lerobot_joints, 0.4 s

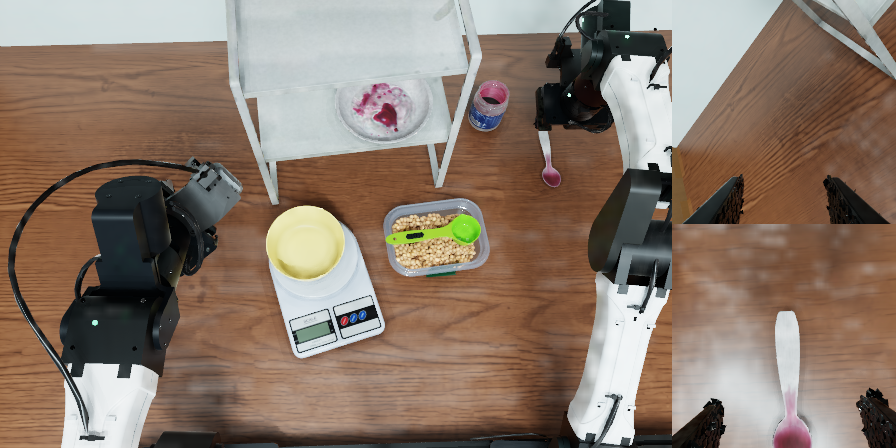R joints -5 143 130 -65 -2 -6, 528 -305 70, 19 1 -98, -1 -100 -1, 57. L joints -3 58 54 -34 -5 50, 320 251 267, 79 7 -61, -44 -62 -64, 35. Camera 33 40 911, 36 3 -93, -1 -100 -3
{"right_j1.pos": -4.9, "right_j2.pos": 143.4, "right_j3.pos": 129.9, "right_j4.pos": -65.3, "right_j5.pos": -1.6, "right_j6.pos": -6.5, "right_grip.pos": 63, "left_j1.pos": -3.0, "left_j2.pos": 58.4, "left_j3.pos": 54.3, "left_j4.pos": -34.1, "left_j5.pos": -5.3, "left_j6.pos": 50.1, "left_grip.pos": 39}

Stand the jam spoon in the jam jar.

{"right_j1.pos": -4.9, "right_j2.pos": 143.4, "right_j3.pos": 129.9, "right_j4.pos": -65.3, "right_j5.pos": -1.6, "right_j6.pos": -6.5, "right_grip.pos": 64, "left_j1.pos": -2.7, "left_j2.pos": 56.8, "left_j3.pos": 54.8, "left_j4.pos": -33.5, "left_j5.pos": -5.6, "left_j6.pos": 49.2, "left_grip.pos": 40}
